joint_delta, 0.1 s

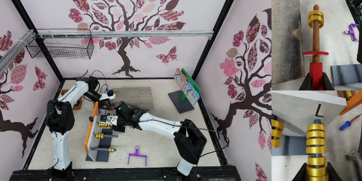R joints 52 98 70 -22 -13 -34, 251 75 134, 21 63 -75, 97 -7 21, 36. L joints -12 126 110 -81 47 84, 371 101 133, -23 -70 -68, -97 13 20, 20. Camera -124 -51 889, 64 -2 -77, -2 -100 0

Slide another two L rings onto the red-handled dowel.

R499500500493499500494 L500500500500500500480
